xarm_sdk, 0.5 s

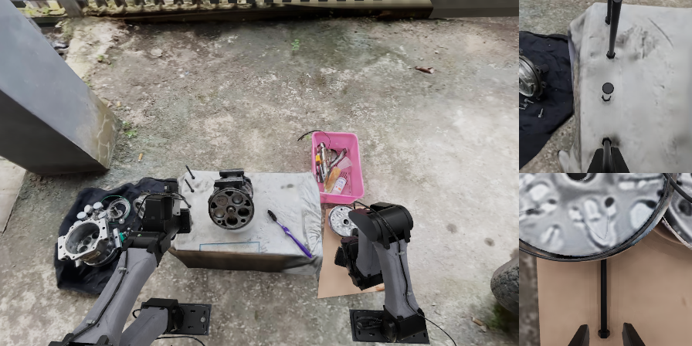R 236 -267 65, 46 -9 -88, -24 -97 -3, 28. L 291 315 325, 55 3 -83, 6 -100 1, 7. Camera 50 47 1106, 45 3 -89, 3 -100 -2
right.set_servo_cartesian([235.6, -266.8, 65.1, -178.0, -28.1, -15.0])
right.set_gripper_position(258)
left.set_servo_cartesian([290.7, 315.3, 325.0, 179.5, -33.6, 3.6])
left.set_gripper_position(66)

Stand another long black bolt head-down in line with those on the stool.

right.set_servo_cartesian([237.2, -265.8, 58.5, -178.0, -28.0, -15.0])
right.set_gripper_position(255)
left.set_servo_cartesian([293.0, 315.5, 324.6, 179.6, -34.1, 3.6])
left.set_gripper_position(184)
